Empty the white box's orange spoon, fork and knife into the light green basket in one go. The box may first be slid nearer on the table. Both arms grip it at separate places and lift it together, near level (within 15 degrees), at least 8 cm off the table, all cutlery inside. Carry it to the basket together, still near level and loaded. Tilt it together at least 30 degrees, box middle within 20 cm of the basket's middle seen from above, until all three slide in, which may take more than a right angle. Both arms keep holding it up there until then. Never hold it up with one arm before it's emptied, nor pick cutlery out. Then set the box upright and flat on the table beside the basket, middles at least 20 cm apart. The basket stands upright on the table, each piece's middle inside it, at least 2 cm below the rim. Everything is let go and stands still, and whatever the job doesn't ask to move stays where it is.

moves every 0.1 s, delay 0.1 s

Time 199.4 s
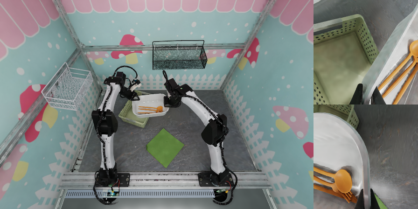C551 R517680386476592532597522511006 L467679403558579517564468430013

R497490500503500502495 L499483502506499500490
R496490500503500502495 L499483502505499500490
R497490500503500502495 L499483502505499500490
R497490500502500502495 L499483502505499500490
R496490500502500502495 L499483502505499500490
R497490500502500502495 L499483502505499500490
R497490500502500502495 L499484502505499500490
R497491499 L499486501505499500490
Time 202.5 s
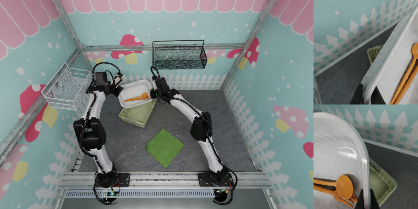C551 R487675418450555567585519548006 L437662416534560573582519446013

R476481527530492512495 L485464507532494512490
R479478524531493513495 L488461505532495514490
R483477520531494514495 L493461501533496515490
R486476517532495515495 L496460498533496515490
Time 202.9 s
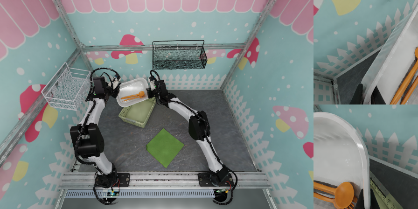C551 R480675424440533573580516558006 L432657415523545587583538459013

R491476513532496515495 L501461494533497516490
R495474510532496516495 L505461492534498516490
R499473505533497516495 L508461488534498517490
R502473500533498516495 L512462484534499517490
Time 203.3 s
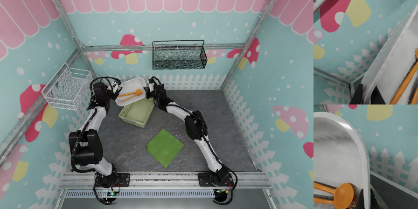C551 R475674428434508575575511565006 L430653412514526596579556473013

R506473494533498516495 L517463480534500517490
R510472490533499516495 L520464477535501517490
R513473486533500516495 L523467474535502518490
R514474483533500516495 L524468471535502518490
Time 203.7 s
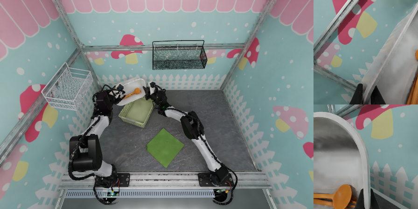C551 R474672428434481572573506568006 L432650406510504599570571490013

R513476485526500512495 L520471478528502514490
R513475485525500511495 L520471478527502513490
R513473485525500510495 L518471477526502512490
R511475484525500510495 L517474476526501512490
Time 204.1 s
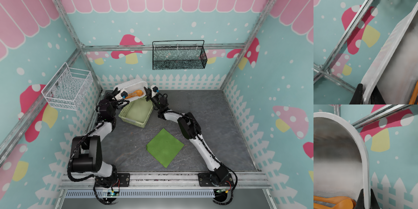C551 R477670426438460568573501568006 L437648401512487598561579503013

R510482486519499507495 L513479481520501509490
R509486487517499506495 L512483483518501508490
R508488488515499504495 L510486485517501506490
R507491488515499504495 L510489485516501506490
